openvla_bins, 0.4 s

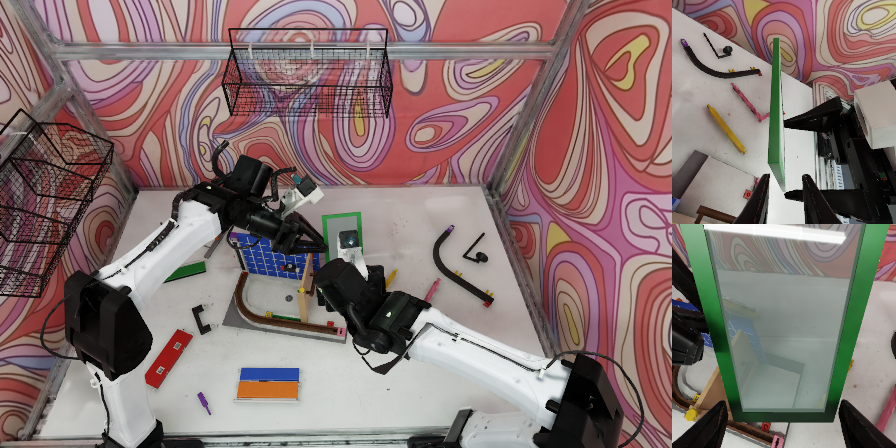R 20 99 764, -13 -28 95, 99 -10 11, 77. L -32 41 748, 89 39 24, 12 32 -94, 22. Camera 872, 0 -64 -77

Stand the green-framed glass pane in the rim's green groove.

128 128 128 128 128 128 110 135 130 130 130 129 127 62
